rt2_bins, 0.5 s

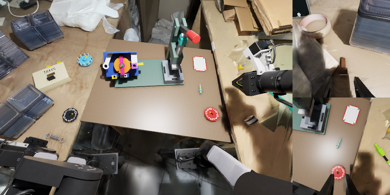R 242 -332 227, 51 9 -85, 18 -98 0, 19. L 81 496 36, 27 76 -59, 94 -35 -1, 38. Camera 32 10 599, 41 -4 -91, -6 -100 1

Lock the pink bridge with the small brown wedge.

0 128 128 128 128 128 128 201 130 134 115 121 129 128 151
